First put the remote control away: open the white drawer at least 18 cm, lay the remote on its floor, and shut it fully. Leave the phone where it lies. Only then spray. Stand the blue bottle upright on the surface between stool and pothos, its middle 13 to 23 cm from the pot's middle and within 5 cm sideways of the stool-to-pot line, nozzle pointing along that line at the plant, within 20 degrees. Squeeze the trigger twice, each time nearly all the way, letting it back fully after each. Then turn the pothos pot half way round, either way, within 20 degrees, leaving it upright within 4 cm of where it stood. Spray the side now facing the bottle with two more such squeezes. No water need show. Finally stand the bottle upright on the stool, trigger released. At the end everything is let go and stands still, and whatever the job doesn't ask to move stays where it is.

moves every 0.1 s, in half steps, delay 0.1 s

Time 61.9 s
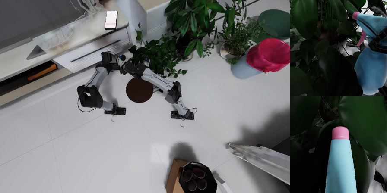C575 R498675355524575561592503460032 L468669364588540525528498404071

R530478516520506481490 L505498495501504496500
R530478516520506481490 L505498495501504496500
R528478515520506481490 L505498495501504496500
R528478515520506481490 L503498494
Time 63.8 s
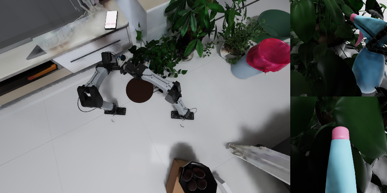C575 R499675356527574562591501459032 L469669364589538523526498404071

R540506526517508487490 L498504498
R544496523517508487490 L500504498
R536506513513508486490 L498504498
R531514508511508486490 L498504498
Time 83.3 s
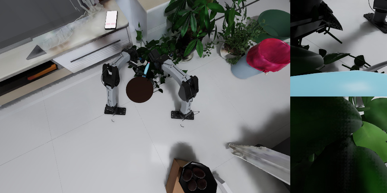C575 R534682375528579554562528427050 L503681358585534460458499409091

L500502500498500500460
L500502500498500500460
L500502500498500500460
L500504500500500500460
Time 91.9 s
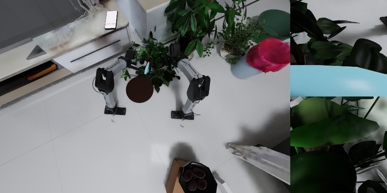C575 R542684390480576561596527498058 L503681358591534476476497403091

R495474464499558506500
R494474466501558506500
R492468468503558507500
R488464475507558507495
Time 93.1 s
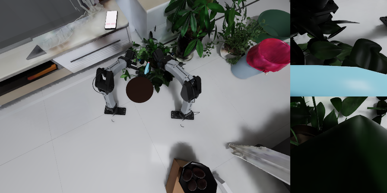C575 R537685376524581553570523433054 L503681358591534476476497403091

R485488501509520506500
R489486504509510506500
R489488504507504503500
R489488502506502503500
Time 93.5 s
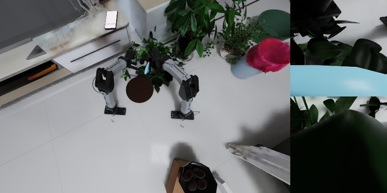C575 R537685376529580552563525426054 L503681358591534476476497403091

R489488502506500501500
R487488502
R487490502
R487490502
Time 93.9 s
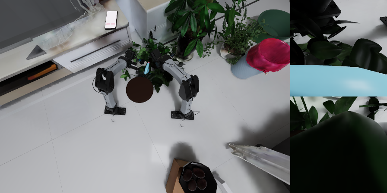C575 R537685376529580552562526426054 L503681358591534476476497403091

R487490502
R485490501
R485490501
R485490501
R485490501
R491512504504502503500
R496534509504504503500
R507550507
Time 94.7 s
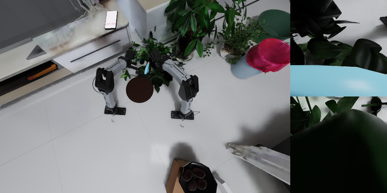C575 R536684377528579555562529427054 L503681358591534476476497403091

R516566499494504497500
R520564500494504497500
R522558502494504497500
R519542498494502497500
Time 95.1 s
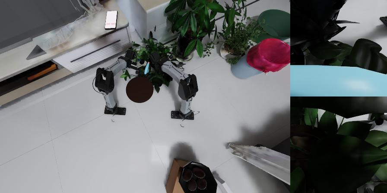C575 R535691379528578556561530427054 L503681358591534476476497403091

R519530496494502497500
R519520498494502497493
R519516498496502497493
R517516497496502497486
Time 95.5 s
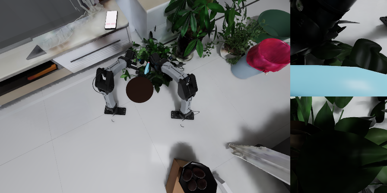C575 R535694378528579555561530427049 L503681358591534476476497403091

R517516497496502497486
R517516497496502497486
R517516497496502497486
R517516497496502497486
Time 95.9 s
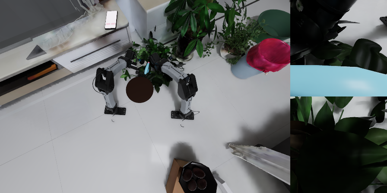C575 R535694378528579555561530427028 L503681358591534476476497403091

R515514499496502499486
R513514498496500501488
R509516496494498501490
R506516491493498497491
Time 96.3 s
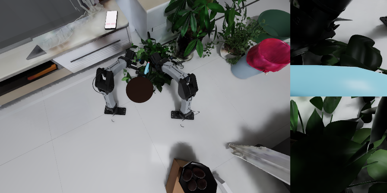C575 R537694380529578556559531425015 L503681358591534476476497403091

R504516491492496498494
R506516491492498498494
R507506493492490498490
R505498495492482498490
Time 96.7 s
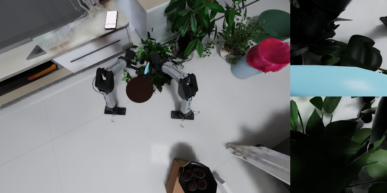C575 R537694379529578556559531425015 L503681358591534476476497403091

R508498500493468497490
R511498504493454497490
R513500507493446497490
R515500509493444497490
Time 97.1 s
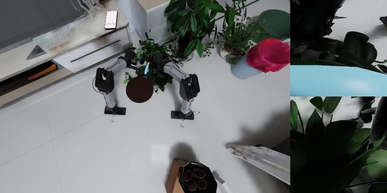C575 R538694381522578559568531434015 L503681358591534476476497403091

R514500511493444497490
R512500512493442497490
R506500511493442497490
R502500511494440497490
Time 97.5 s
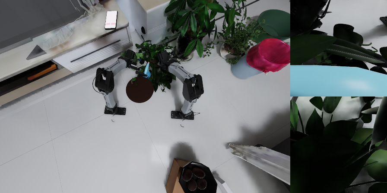C575 R540694386508578562582530451015 L503681358591534476476497403091

R496500509494438497490
R492500509494436497490
R488500510496436497490
R481498513496434499490
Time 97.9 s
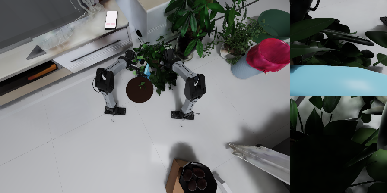C575 R542694389495579562591529470015 L503681358591534476476497403091

R477498516498432500490
R472498519498432502490
R466498518498432502490
R464498516498432502490
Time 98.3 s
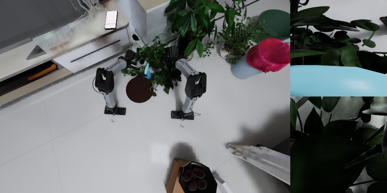C575 R544694394482579558596527493015 L503681358591534476476497403091

R457500512499430504490
R451500509499430504490
R446498506499428506490
R444498504499426506490
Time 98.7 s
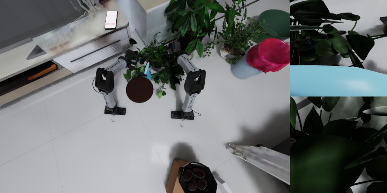C575 R543693400470580552595526515015 L503681358591534476476497403091

R439500500500426508490
R437498498502426511490
R435498498500428510490
R437498498500430512490
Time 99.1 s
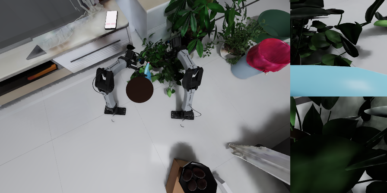C575 R540693403459582540588525540015 L503681358591534476476497403091

R442500495502438513490
R447500492503448515490
R463500493501462515490
R476502497499472514490
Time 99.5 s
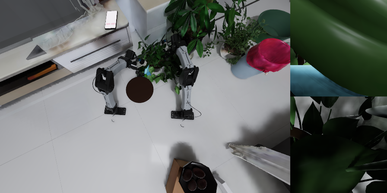C575 R536693404452583529577525559015 L503681358591534476476497403091

R480502496499480514540
R482502497499486514540
R485500495500490512529
R489494496500492512505
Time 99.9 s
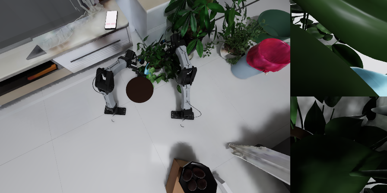C575 R535695404448582525572526564054 L503681358591534476476497403091

R491492496500494510500
R491492496500494510500
R491492496500494510500
R493492497500494510500
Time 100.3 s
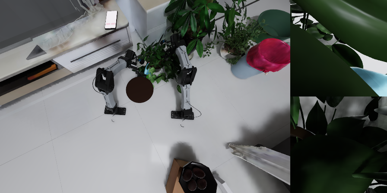C575 R534695404448582524571527565057 L503681358591534476476497403091

R493472503510498520500
R496450509521504530500
R501426494523512529500
R512406482522520523500
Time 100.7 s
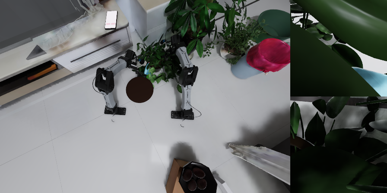C575 R533695407443575532570525567057 L503681358591534476476497403091

R517390467519528510500
R522386459517536497500
R528396459515542485500
R528408459514544480500
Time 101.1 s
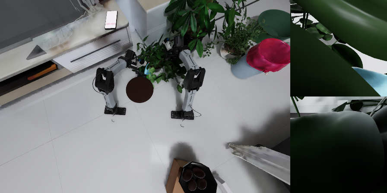C575 R537683404448570548579519558057 L503681358591534476476497403091

R528418450512544478500
R535420446512546478500
R545426437510542481500
R548432430507536487500
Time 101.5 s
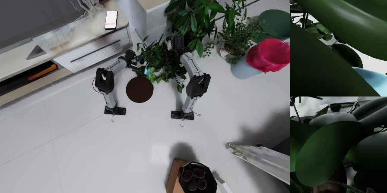C575 R541673397468573561591506541057 L503681358591534476476497403091

R552440422502532492500
R535456444503522496500
R529462443502518500500
R530466430498516502500
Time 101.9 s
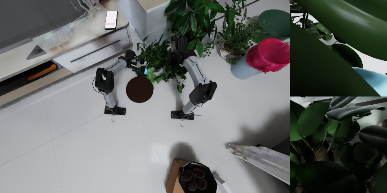C575 R549665387483574565597500526057 L503681358591534476476497403091

R534464417496516501500
R526458440502512502500
R528458440503512505500
R534468431499514504500
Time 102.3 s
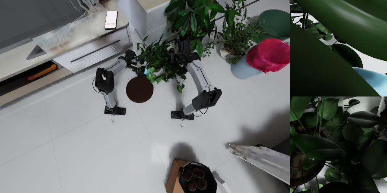C575 R554661378488575565598499519057 L503681358591534476476497403091

R539470422497516504500
R532466441502514502500
R528470448502512502500
R528480452500510502500
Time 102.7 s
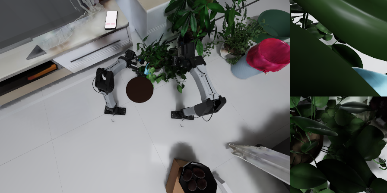C575 R558657368492576564599499513057 L503681358591534476476497403091

R527486454497510504500
R526482460499510504500
R523482466501508504500
R518486469502508502500
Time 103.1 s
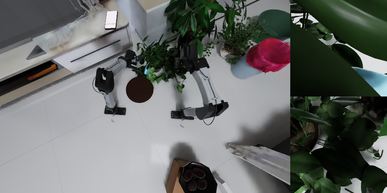C575 R561655363495577564600499509057 L503681358591534476476497403091

R518490471500506502500
R516490470500506502500
R516490470499506504500
R518488471501506504500
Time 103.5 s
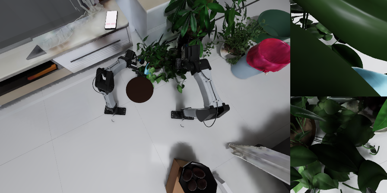C575 R563654360497577563600499507057 L503681358591534476476497403091

R515490476
R510494481
R507498485
R507498485
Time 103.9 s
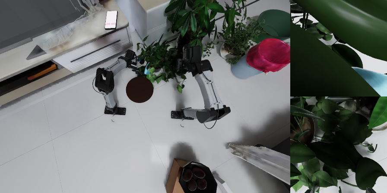C575 R564653358497577564600499505057 L503681358591534476476497403091

R507498487
R507498487
R507498487
R507498487
R507496487
R507496487
R504496489
R504498489
R504498489
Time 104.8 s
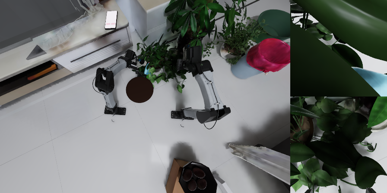C575 R564653358498577564600499504057 L503681358591534476476497403091

R504496491
R502496490
R502496490
R502496490
R502496490
R502496490
R502496492
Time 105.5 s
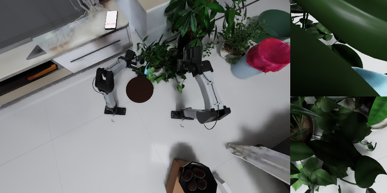C575 R565653357498577564600500504057 L503681358591534476476497403091

R501498496
hold
hold
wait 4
L500500500500500500460
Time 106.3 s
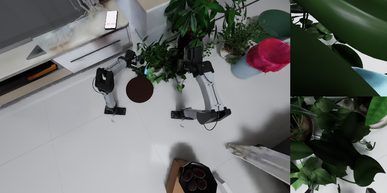C575 R565653357498577564600500504057 L503681358591534476476497403091

L500500500500500500460
L500500500500500500460
L500500500500500500460
L500500502502500500460
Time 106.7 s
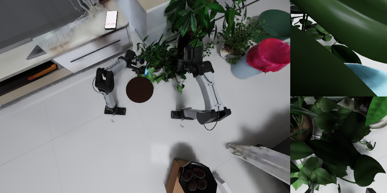C575 R565653357498577564600500504057 L503681358591533476476496403043

L500502502502500500460
L500502502502500500460
L500502502502500500460
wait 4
L500502502502506500490
L500502500502512500490
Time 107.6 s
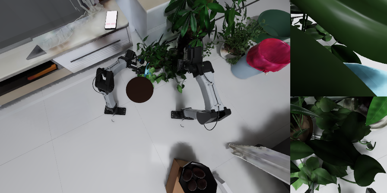C575 R565653357498577564600500504057 L503681358591533476475496403042

L503500505504518499490
L506500511507520493490
L506500511510514492490
L508500510510510490490
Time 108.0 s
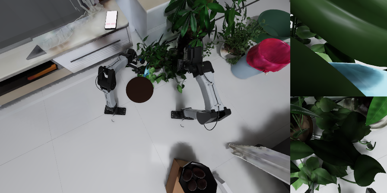C575 R565653357498577564600500504057 L502681357588536468468493405042

L506500509506506491540
L506500511503502493540
L506502509501502494540
L505504507496500497513
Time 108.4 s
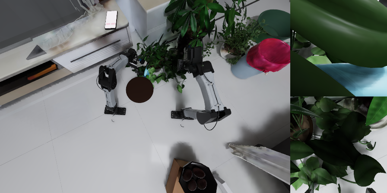C575 R565653357498577564600500504057 L503680357588535467465499406082

L503504505494500497507
L503504505494500497500
L503504505494500497500
L503504505494500497500
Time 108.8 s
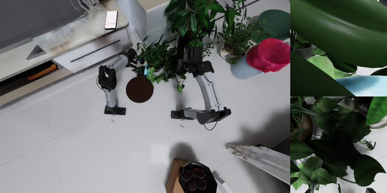C575 R565653357498577564600500504057 L503680357588535467465500406091

L503504505494500497500
L503504505494500497500
L503504505494500497500
L503504505
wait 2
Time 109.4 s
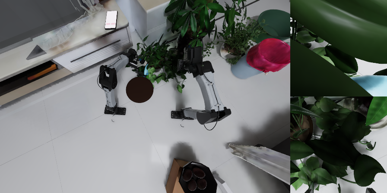C575 R565653357498577564600500504057 L503681357588533466465498406091

hold
hold
hold
hold
